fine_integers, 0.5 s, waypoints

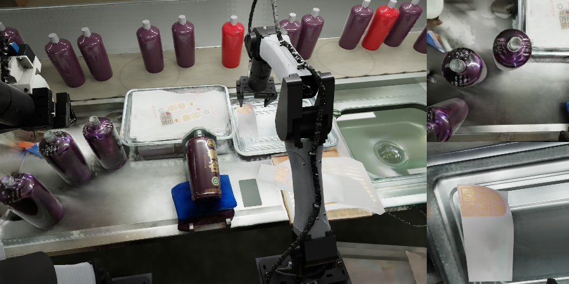R 486 -209 86, 8 1 -100, -12 -99 -2, 75. L 272 272 314, 48 -2 -88, -1 -100 1, 93. Camera -113 4 711, 59 -8 -80, -13 -99 1
48552,-20899,8566,-31205,1873,-1194,7513,27187,27228,31443,30307,-172,7749,9320

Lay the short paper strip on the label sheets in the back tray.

51017,-20307,8115,-31268,1927,-1265,7430,27188,27224,31450,30302,-170,7752,9320
